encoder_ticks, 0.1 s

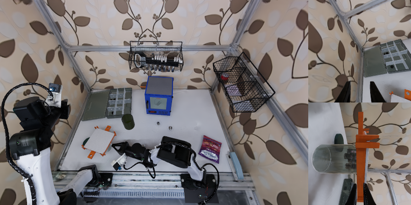R joints 72 120 48 68 1 -88, 163 196 115, 32 95 -6, 5 5 100, 9. L joints 13 55 94 -60 -1 23, 246 368 443, 90 24 -36, 9 -92 -38, 29. Camera -127 -61 895, 63 2 -78, 1 -100 -2
2867,3413,2596,2817,2058,1041,9,2193,2677,3112,1371,2031,2314,29

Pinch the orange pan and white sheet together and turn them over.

2867,3393,2594,2828,2057,1044,9,2193,2677,3112,1371,2031,2314,30
